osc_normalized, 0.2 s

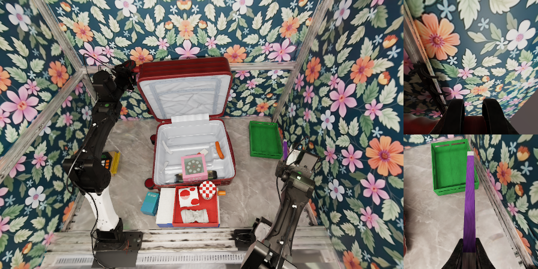R 234 -431 218, 66 -24 -71, -35 -94 0, 14. L 596 234 496, 95 -26 17, -18 0 98, 45. Camera -135 -72 897, 64 0 -77, -2 -100 -2

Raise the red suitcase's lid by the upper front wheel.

[0.000, 0.000, 0.000, 0.000, 0.000, 0.000, 1.00, 0.006, 0.011, -0.014, -0.001, 0.011, 0.008, -0.79]
